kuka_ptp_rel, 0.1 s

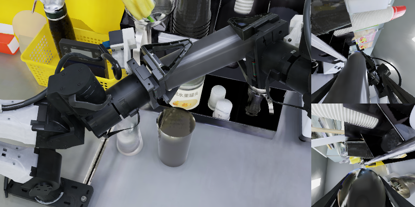R joints 30 54 63 -29 -13 77, 254 -73 362, 67 67 -32, -12 -33 -94, 65. L joints -69 47 28 35 -26 -69, 178 9 361, 72 -65 25, -34 -1 94, 91. Camera -212 -52 770, 57 16 -81, 28 -96 0

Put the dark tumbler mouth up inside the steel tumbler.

R: PTP_REL {A1 0.00, A2 0.03, A3 0.00, A4 0.02, A5 0.05, A6 0.00}
R: GRIP(48.3)
L: PTP_REL {A1 -1.59, A2 -2.42, A3 -1.12, A4 -1.30, A5 -1.63, A6 0.48}
L: GRIP(91.3)
